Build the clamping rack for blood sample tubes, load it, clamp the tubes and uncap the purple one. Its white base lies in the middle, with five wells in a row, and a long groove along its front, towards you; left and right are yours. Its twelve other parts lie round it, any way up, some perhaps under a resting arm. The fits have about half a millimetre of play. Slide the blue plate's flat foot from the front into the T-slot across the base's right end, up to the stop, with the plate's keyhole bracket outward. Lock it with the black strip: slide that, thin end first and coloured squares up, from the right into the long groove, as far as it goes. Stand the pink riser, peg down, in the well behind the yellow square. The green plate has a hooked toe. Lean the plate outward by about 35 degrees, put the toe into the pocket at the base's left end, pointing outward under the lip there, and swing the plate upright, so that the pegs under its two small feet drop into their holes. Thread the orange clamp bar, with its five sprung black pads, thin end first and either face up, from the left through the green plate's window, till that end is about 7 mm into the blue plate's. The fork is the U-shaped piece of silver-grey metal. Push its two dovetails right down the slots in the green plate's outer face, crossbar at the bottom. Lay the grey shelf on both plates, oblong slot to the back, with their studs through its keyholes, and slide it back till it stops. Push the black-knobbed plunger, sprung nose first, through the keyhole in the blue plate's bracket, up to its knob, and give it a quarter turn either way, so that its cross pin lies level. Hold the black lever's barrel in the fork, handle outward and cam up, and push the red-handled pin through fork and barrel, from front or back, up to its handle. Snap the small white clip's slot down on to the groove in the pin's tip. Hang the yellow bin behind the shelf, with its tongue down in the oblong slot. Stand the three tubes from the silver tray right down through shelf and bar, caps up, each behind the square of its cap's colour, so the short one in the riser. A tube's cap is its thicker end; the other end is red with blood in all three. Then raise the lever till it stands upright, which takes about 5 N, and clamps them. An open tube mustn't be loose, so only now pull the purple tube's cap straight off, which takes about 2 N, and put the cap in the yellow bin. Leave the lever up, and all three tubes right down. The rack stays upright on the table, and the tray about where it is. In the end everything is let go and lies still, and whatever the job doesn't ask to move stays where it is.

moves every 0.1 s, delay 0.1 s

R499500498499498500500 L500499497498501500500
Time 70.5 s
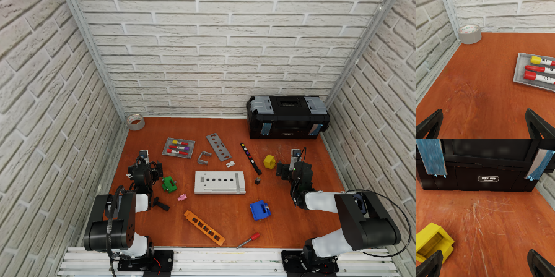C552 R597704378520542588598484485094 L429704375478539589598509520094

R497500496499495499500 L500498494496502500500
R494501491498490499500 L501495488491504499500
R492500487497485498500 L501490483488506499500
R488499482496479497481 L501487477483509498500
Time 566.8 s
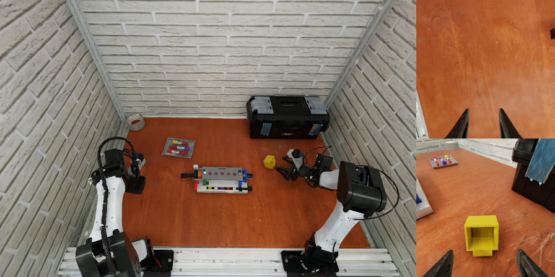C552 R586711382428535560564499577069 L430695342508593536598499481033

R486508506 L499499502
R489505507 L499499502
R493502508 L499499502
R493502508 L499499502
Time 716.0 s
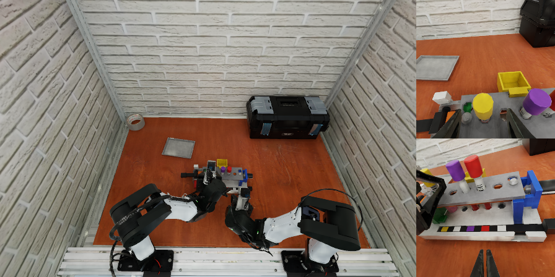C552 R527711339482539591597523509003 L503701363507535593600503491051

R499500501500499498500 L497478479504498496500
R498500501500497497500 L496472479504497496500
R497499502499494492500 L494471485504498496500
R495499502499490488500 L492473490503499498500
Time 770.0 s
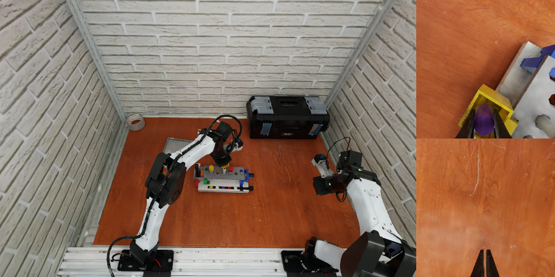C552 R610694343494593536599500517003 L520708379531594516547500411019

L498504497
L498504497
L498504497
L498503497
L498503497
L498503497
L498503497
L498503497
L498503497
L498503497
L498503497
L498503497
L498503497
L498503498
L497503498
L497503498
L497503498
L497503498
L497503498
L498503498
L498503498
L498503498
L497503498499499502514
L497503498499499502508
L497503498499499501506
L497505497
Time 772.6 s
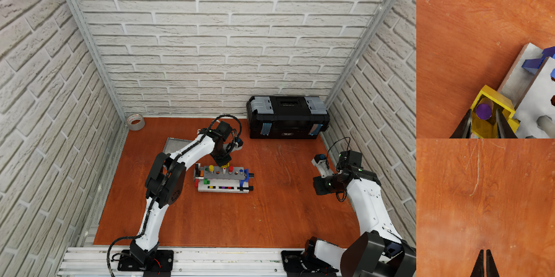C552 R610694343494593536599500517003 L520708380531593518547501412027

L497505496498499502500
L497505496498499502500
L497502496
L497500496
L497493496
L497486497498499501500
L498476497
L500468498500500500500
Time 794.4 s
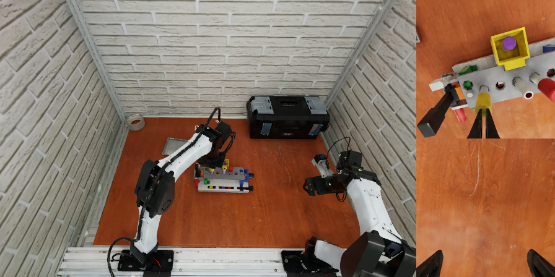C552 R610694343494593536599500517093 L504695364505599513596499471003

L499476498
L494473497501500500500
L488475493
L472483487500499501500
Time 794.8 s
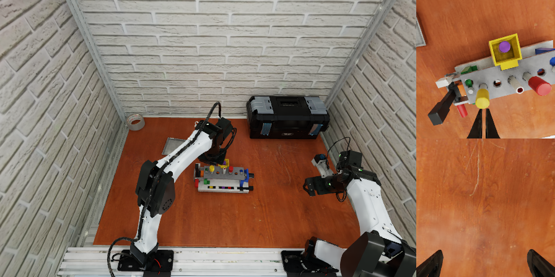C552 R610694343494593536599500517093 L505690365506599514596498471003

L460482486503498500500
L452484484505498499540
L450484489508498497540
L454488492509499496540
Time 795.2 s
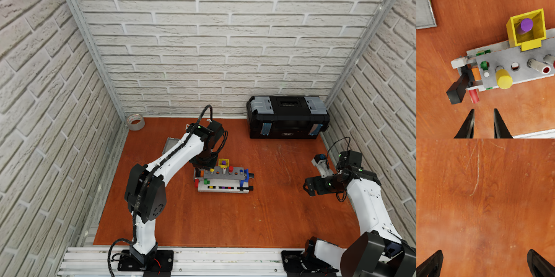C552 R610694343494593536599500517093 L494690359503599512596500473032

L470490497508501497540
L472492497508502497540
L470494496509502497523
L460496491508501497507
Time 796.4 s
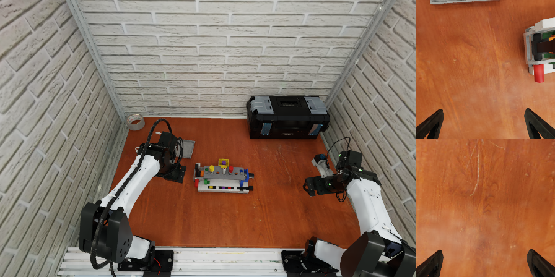C552 R610694343494593536599500517093 L460692351503597524598501480092

L472496493507502497500
L475495494508504497500
L473496494508505497500
L468499491508504497500
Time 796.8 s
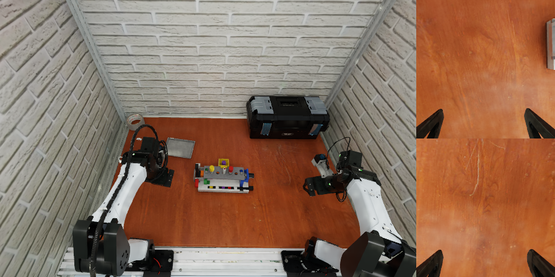C552 R610694343494593536599500517093 L448694348504596527599501483092

L475497493507504498500
L483495496508506498500
L486496497507506498500
L486496497507505497500
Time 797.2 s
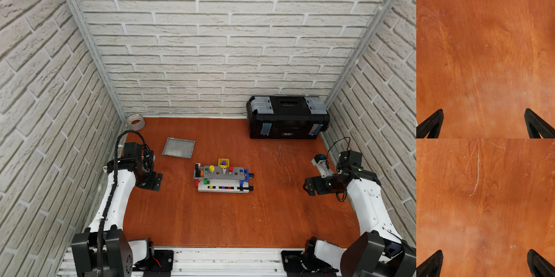C552 R610694343494593536599500517093 L438695345504596529599501485092

L487495497507504498500
L492495498507504498500
L496495499507504498500
L497494500506504498500
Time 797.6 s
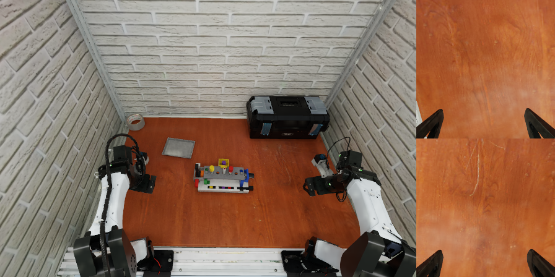C552 R610694343494593536599500517093 L433696343505595531599500485092

L496494500506504498500
L495494500506503498500
L495495499506503498500
L498495500506503498500
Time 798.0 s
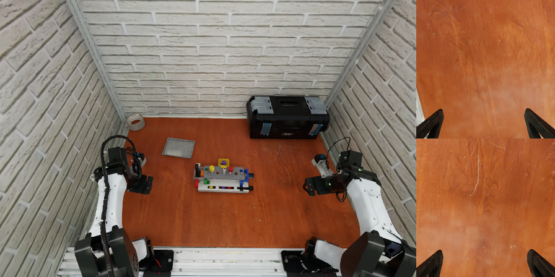C552 R610694343494593536599500517093 L430696342505595532599500485092

L501494500506503498500
L503493501506503499500
L504493502505503499500
L504493502505503499500
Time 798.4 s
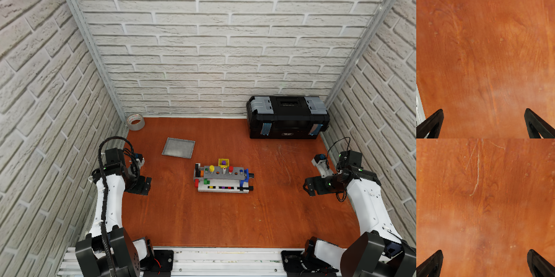C552 R610694343494593536599500517093 L429696342506594533599500484092

L504494502505503499500
L503494502505502499500
L503494501505502498500
L503494501505502498500
L504494501505502498500
L504494501505502499500
L504494501505502499500
L504494501505502499500
L503493501505502499500
L503494501505502499500
L503494502504502499500
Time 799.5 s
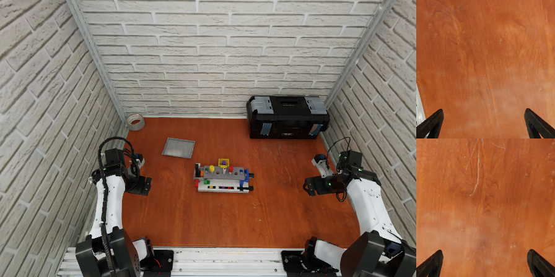C552 R610694343494593536599500517093 L429696342506594534599500483092

L503496501503502498500
L503496501503502498500
L503496501503502498500
L502497501502501499500
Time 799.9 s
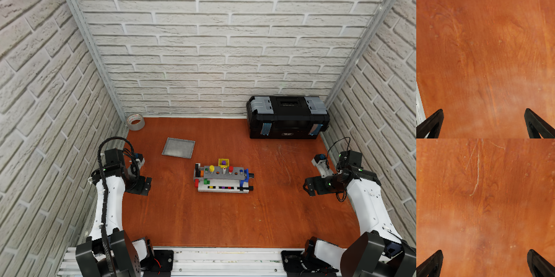C552 R610694343494593536599500517093 L429695342506594535599500483092

L502497501
L502497501
L501497501
L501497501
L501497501
L502497501
L502497501
L502497501
L502497501
L501497501
L501497501
L501497501
L501497501
L501497501
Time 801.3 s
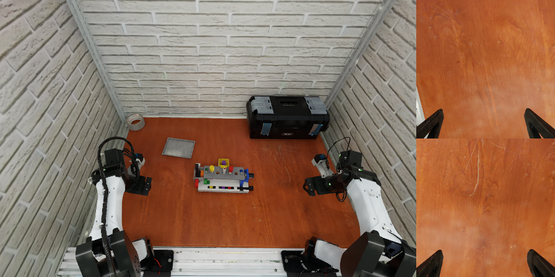C552 R610694343494593536599500517093 L430695342507593535598499482092

L501497501
L501497501
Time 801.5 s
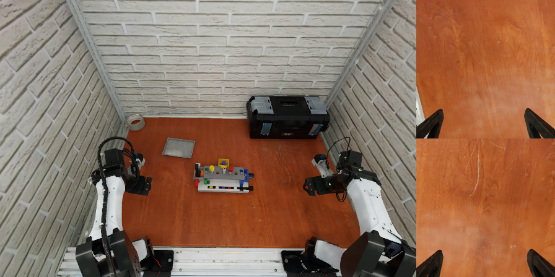C552 R610694343494593536599500517093 L430695342507593535598499482092

done
